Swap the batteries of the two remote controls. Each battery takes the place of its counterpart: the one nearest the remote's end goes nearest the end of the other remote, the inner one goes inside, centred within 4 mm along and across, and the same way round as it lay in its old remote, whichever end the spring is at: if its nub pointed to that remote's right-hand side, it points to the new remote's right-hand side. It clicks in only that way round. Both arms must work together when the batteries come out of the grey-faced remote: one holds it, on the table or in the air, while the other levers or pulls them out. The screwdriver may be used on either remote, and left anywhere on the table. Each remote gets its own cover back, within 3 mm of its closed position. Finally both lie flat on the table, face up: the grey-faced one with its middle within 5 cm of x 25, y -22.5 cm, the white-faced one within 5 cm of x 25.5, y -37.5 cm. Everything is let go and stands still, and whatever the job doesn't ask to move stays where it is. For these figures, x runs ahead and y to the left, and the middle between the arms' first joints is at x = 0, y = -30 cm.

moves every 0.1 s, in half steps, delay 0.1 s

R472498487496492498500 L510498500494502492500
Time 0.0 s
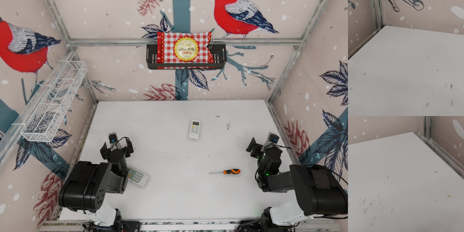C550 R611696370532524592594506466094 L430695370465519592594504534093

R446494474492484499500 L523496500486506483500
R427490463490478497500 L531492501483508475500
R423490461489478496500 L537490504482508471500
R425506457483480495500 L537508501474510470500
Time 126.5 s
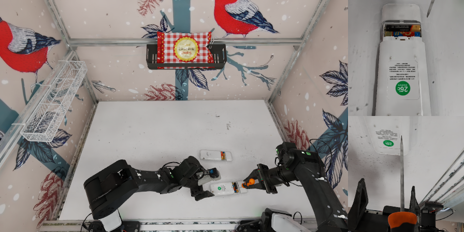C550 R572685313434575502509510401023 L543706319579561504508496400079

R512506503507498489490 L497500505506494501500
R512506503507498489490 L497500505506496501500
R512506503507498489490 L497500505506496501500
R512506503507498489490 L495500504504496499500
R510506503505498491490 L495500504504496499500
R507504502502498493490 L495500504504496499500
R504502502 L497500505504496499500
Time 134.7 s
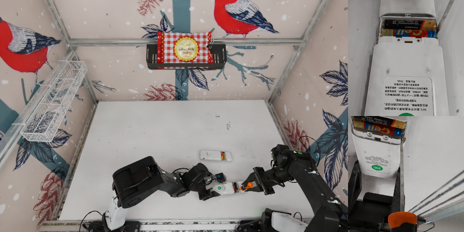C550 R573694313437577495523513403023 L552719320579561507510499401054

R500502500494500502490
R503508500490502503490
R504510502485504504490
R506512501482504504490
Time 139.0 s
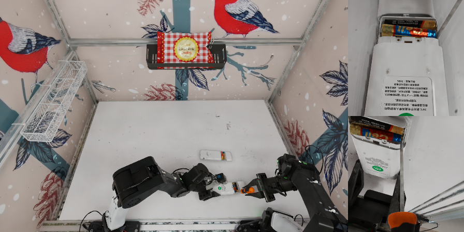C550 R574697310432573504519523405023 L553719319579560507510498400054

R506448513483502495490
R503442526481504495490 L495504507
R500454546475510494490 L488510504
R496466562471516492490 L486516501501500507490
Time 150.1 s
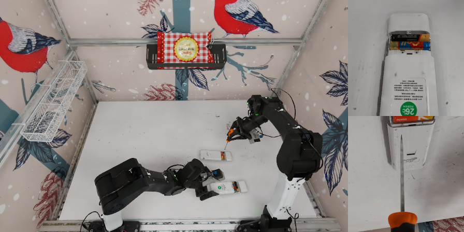C550 R566687369440580493494487401023 L547707322581557510511502401079

R493490513502504506490 L459492535492508509500
R493490513504504505490 L474502548492512506500
R494490512504504505490 L484504561492514503500
R494490512504504505490 L489508570494514502500
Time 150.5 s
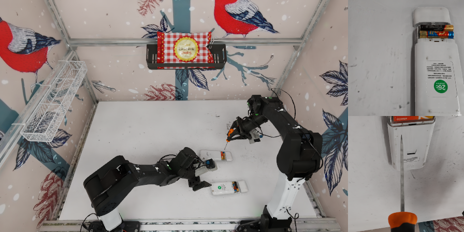C550 R566687369440580494493487401023 L540703333581559509511501401079

R494490512501504504490 L487518564492516503500
R494490512501504504490 L488518558492518503500
R494490512501504504490 L487516561492518503500
R493490511501504504490 L488514558491518502500
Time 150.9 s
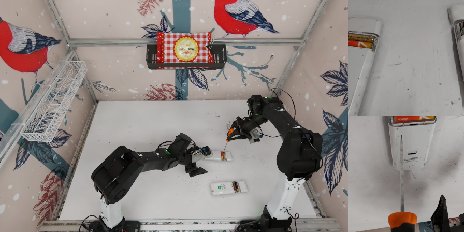C550 R566687369440580494493487401023 L538704347580559507507502400079

R493488511502504506490 L488516553491516502500
R495490509501504504490 L491516527490514503500
R495492507 L494516518490514503500
R496492508 L494516515488512502500
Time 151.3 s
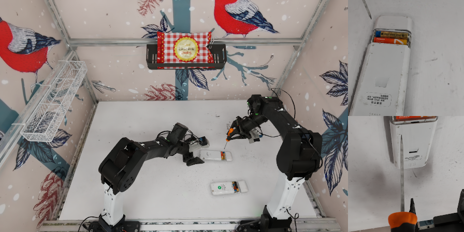C550 R566687370439579494493487401023 L536705356580559504503503400079

R496492508 L493514521488510502500
R496492508 L492516519488508502500
R496492508 L494514512488508502500
R496492508 L498514507488508502500
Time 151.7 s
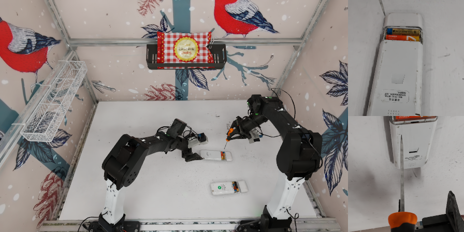C550 R566687370439579494492487401023 L535705361580559502500503400079

R497494505 L497514505487508500500
R497496502 L497514505487506500500
L497514505487506500500
L497512502488504502500
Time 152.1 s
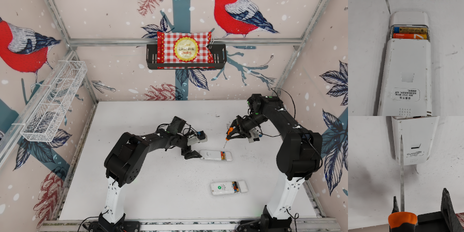C550 R565686371438579495492487401023 L535706364580559501499503400079

L499510498488504502500
L499510493487504500500
L499512493487504500500
L499512493487504500500
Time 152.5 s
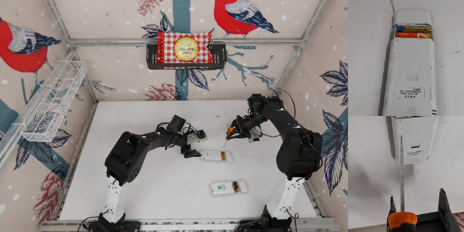C550 R565686371438578495492487401023 L535705365580560500498503400079

L499512493487504500500
L499512493487502500500
L501512492487502500500
L499512493487502500500
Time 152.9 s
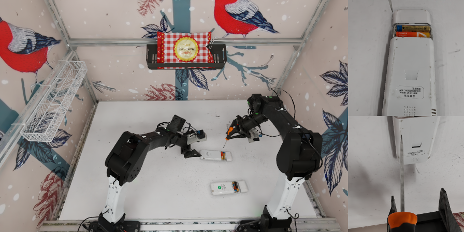C550 R565686371438578495492487401023 L534706365580560500498502400079

L501512492489502499500
L501512492489502499500
L501512492487502500500
L501512492487502500500
L501512492487502500500
L499512493487502500500
L501512492487502500500
L499510493490502500500
L501506494492502499500
L500504497492502499500
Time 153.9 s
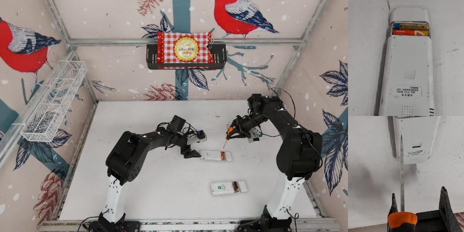C550 R565686371438578495492487401023 L534706364580560498497501400080

L500504497492502499500
L500506497493502501500
L499506496493502501500
L501508494493502501500
L501508494493500501500
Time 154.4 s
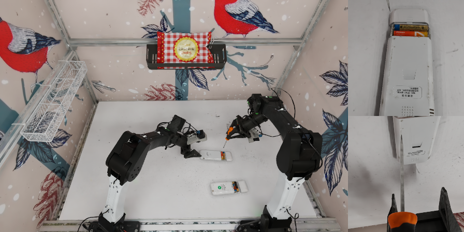C550 R565686371438578495492487401023 L534706365580560498497500400080

L499506496493500501500
L501506494493502501500
R500512500 L516528498493502501500
R500520500 L530544499493500501500
R500522500 L536548500494500499500
R501524502 L536544500
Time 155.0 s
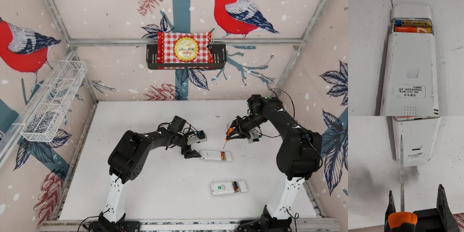C550 R565688371438578495492487401023 L535710365580560497497499400080

R500522503 L535532503
R500522503 L532526508
R500520503 L529524510
R500516503 L522518508
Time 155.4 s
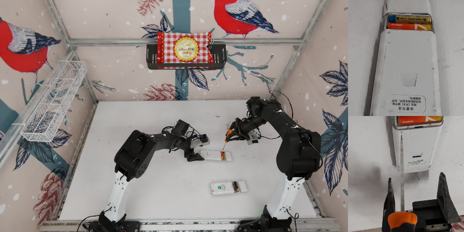C550 R565691371438578495492487401023 L540716364580560496496498400080

R500512503 L521516507498498501492
R501508502 L519516505498498501492
R500506500 L521518504498498501495
R500508500 L518522501
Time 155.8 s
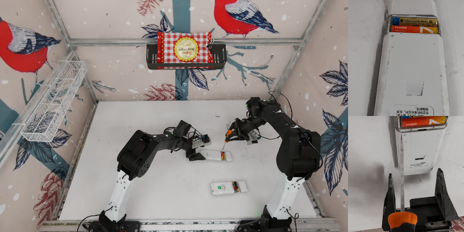C550 R565691371438578496492488401023 L542717365580559496496499400073

R500506500 L518522501
R500506500 L515516503
R500506500 L511510504
R500506500 L509508505
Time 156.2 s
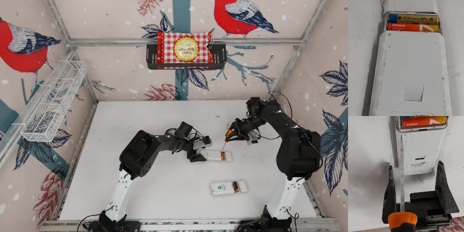C550 R565691371438578496492488401023 L543719365580560496496498400072

R500506500 L508506504
R500506500 L508508504
R500506500 L507508502
R500506500 L507508502
R500506500 L507508502
R500506500 L507508502
R500506500 L507508502
L507508502
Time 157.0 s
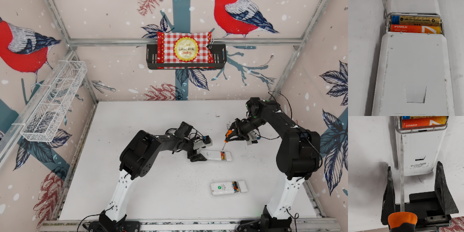C550 R565692371438578495492487401023 L543720365580560496497498400072

L504506499
hold
hold
hold
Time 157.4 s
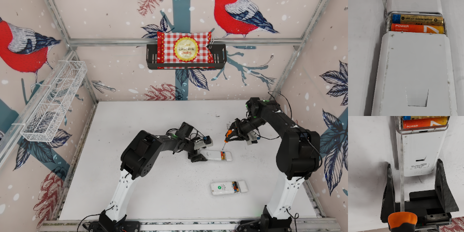C550 R565692371438578495492488401023 L544720365580560496497498400072

L500500500500500500470
L500500500500500500470
L500500500500500500485
L500500500500500500486
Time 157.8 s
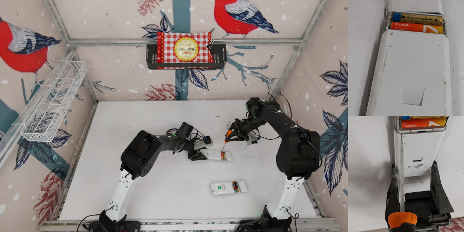C550 R565692371438578495492487401023 L544720365580560496497498400057

L500500500500500500486
L500500500500500500486
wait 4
R500504500503496500490
R500510500503494500490
R499514498503492500490
R500516500503490500490
R500510500503492500490
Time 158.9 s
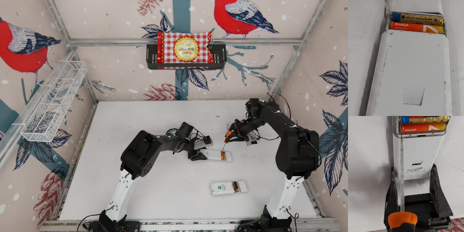C550 R565694371438578494493487401023 L544720365580560496497498400057

R500504500503492500490
R500498500506494501490
hold
R500498500504496499490
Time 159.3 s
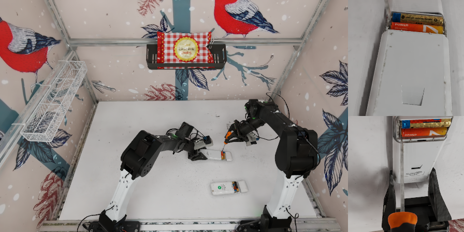C550 R565695371438578493495487401023 L544720365580560496498497400057

R501498502506494501490
R501498502506494501490
R501498502504494499490
hold
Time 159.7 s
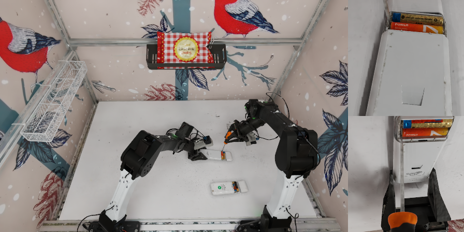C550 R565695371438578493496488401023 L544720365580560496498497400057

hold
hold
hold
hold
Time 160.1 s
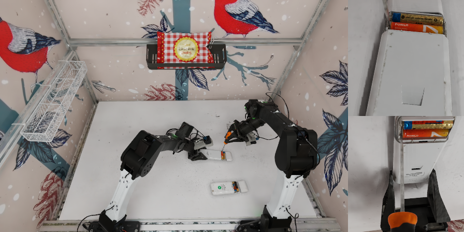C550 R565695371438578493497488401023 L544720365580560496498497400057

R501496502
R501496502
hold
hold
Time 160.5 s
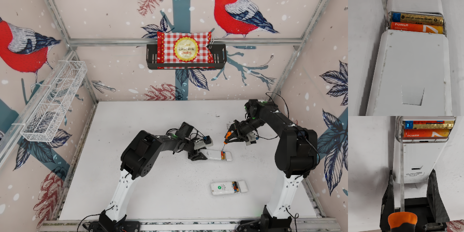C550 R565695371438578493498489401023 L544720365580560496498497400057

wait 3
R502506499
R502510499497502500490
R502514499
R503518500494502499490
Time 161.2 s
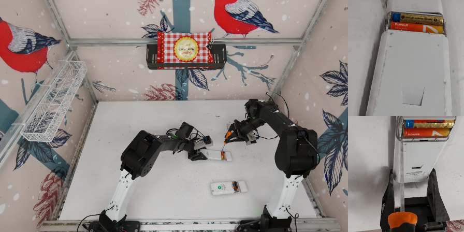C550 R565695371438578493498489401023 L544720365580560496498497400057

R504520499494502499490
R504522499494502499490
R504514499
R503512498
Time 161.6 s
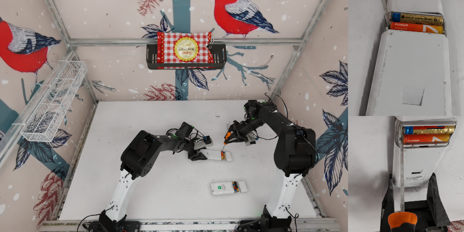C550 R565696371438578491498487401023 L544720365580560496498497400057

R503512498
R503512498
R503512498
R503512498
R503512498
R503512498
R503512498
R503510498
R502510499
R503510498
R503510498
R503512508487500500490
R504512512480500501490
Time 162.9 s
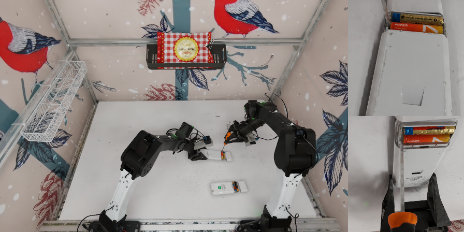C550 R565697371438578491498487401023 L544720365580560496498497400057

R504512518476500501490
R503512510483500501490
R505512509483498501490
R504512512483498501490
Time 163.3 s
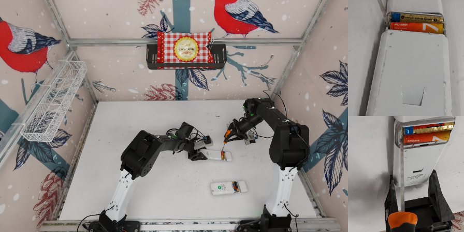C550 R566697374436575483497476403023 L544720365580560496498497400057

R504514515480498501490
R504514512483496501490
R503512508490496500490
R502510503494496499490
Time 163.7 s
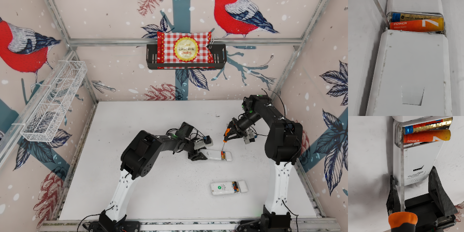C550 R566698376435572476496466406023 L544720365580560496498497400057

R503510500
R504504502
R504504502503494498490
R504504502503494498490
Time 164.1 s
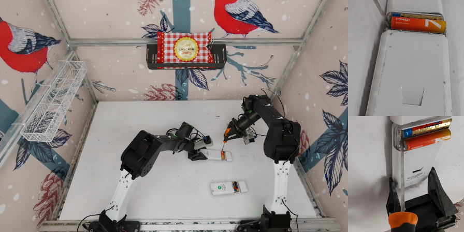C550 R566699376435572475496464407023 L544720365580560497498498400057

R503504500503496498490
R504504502
R504504502
R504504502
R504504502
R504504502
R504504502
R504504502
R504504502
